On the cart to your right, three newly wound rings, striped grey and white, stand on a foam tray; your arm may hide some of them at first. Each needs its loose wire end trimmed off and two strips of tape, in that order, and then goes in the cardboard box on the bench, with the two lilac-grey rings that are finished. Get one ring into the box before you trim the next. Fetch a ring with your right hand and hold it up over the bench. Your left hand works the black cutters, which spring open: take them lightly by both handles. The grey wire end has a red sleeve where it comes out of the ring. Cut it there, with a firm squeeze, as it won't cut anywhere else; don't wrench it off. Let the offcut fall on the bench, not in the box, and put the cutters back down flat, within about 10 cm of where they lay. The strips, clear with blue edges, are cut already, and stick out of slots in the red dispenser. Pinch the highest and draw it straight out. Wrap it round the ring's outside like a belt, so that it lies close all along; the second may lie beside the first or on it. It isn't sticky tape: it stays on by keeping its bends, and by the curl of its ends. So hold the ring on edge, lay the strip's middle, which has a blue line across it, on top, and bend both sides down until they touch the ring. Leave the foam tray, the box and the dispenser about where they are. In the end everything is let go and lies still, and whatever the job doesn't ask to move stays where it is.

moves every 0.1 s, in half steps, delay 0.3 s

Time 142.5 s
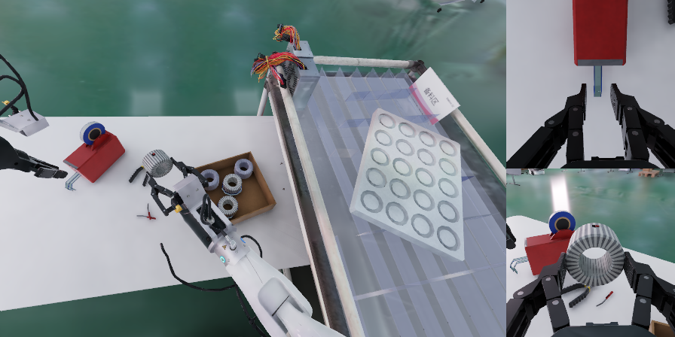C561 R457633320433513573574501567062e559593206 L388660323512597523589500453026e386532254

L504510504
L504502504
L504500502
L504500500
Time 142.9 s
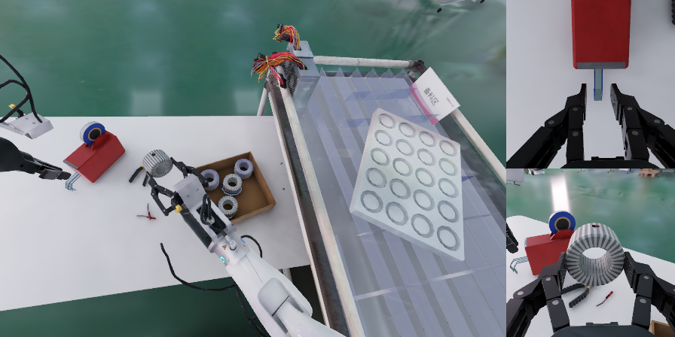C561 R457633320433513573574501567062e559593206 L389663323512597523589500454026e387534255

L504500500
L504500500
L504500500
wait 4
R500500500500500500490 L502528498500502502500
L502556498
L500546498
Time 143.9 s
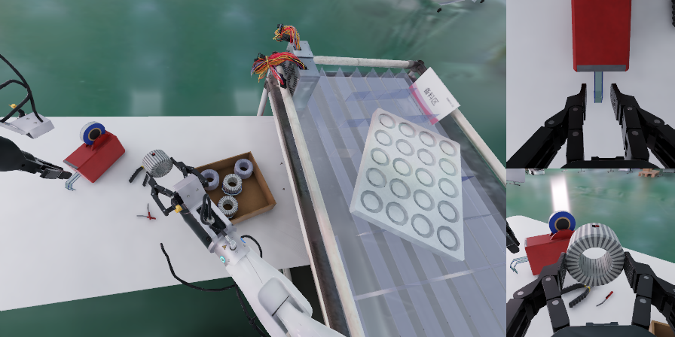C561 R457633320433513573574501567062e559593206 L389663324512597523589500453026e388535256

L498524502
L496508506500498500481
L498502502500500500481
L500500502500500500488
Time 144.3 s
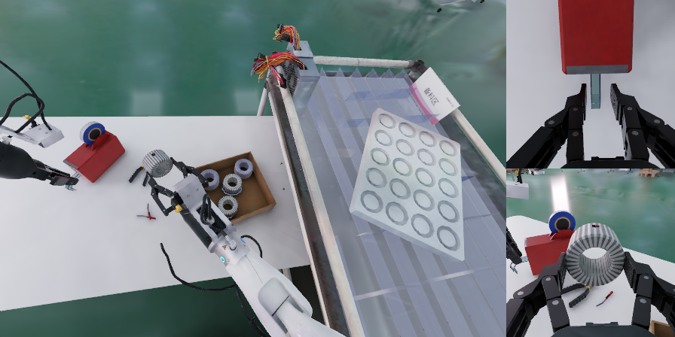C561 R457633320433513573574501567062e559593206 L390671323512597522588500452026e391540257

hold
hold
hold
L488500477
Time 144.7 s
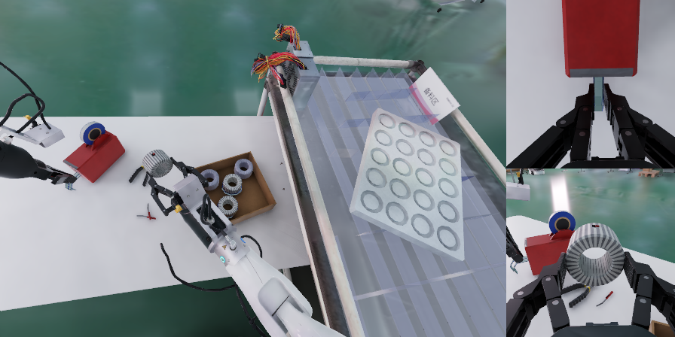C561 R457633320433513573574501567062e559593206 L389671324512597522588500453010e392541258

L477500456
L462502437
L458502435
L465500448
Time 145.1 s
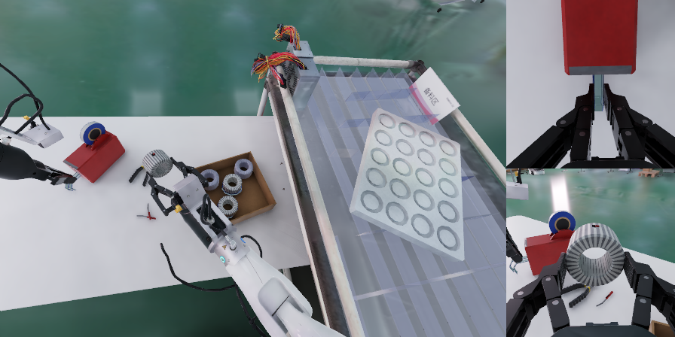C561 R457633320433513573574501567062e559593206 L389671322512597523588500453010e389540255

L467500448
L466500444
L466500446
L476464464
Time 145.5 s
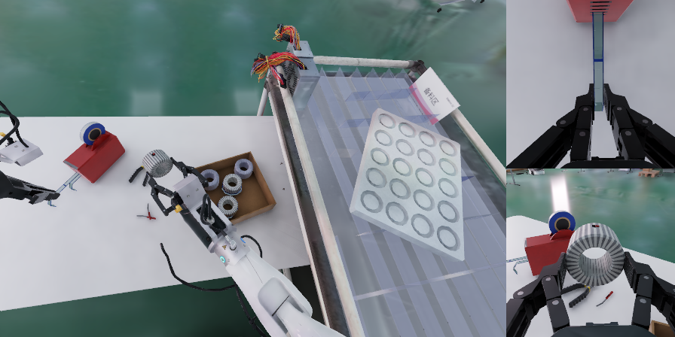C561 R457633320433513573574501567062e559593206 L382671309512597522588500453010e382537245

L484428475
L485402487
L491394491
L512392507500504500500
